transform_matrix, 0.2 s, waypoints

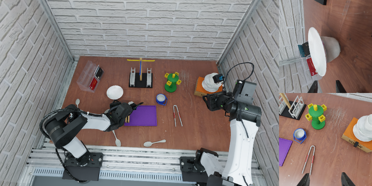R 251 -309 290, 68 21 -70, 29 -96 -1, 45. L 318 168 77, 86 24 -45, -44 -12 -89, 26. Camera -150 -5 932, 54 3 -84, 4 -100 -1
right matrix: 0.672 0.293 0.680 0.251 0.200 -0.956 0.214 -0.309 0.713 -0.008 -0.702 0.290; gripper: 0.045
left matrix: 0.266 -0.438 0.859 0.318 -0.964 -0.120 0.237 0.168 -0.001 -0.891 -0.454 0.077; gripper: 0.026

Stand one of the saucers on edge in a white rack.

right matrix: 0.673 0.293 0.679 0.251 0.200 -0.956 0.214 -0.309 0.712 -0.008 -0.702 0.290
left matrix: 0.262 -0.443 0.857 0.330 -0.965 -0.119 0.234 0.168 -0.001 -0.889 -0.459 0.072
